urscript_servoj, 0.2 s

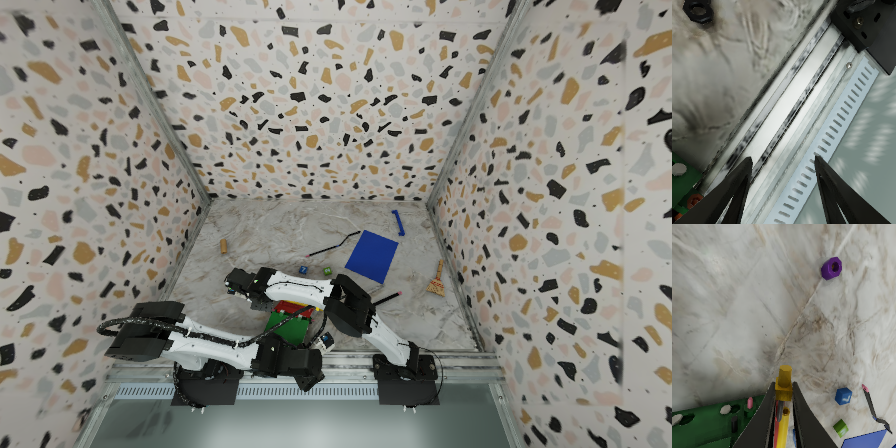R joints 71 132 112 -55 14 -16, 209 166 56, 32 16 -93, 95 -13 30, 16. L joints -95 85 40 -18 -5 -41, -8 -22 35, 6 -47 -88, -80 -56 24, 63. Camera -133 -52 872, 64 -3 -76, 0 -100 4
servoj([1.2364, 2.3009, 1.9596, -0.9514, 0.2426, -0.2706]) # right
rq_move(210) # right
servoj([-1.6556, 1.4857, 0.7031, -0.3073, -0.0880, -0.7137]) # left
rq_move(82) # left

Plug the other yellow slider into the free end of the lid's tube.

servoj([1.2377, 2.3151, 1.9303, -0.8916, 0.2779, -0.2590]) # right
rq_move(255) # right
servoj([-1.7252, 1.4795, 0.7458, -0.4657, -0.2303, -0.9372]) # left
rq_move(81) # left
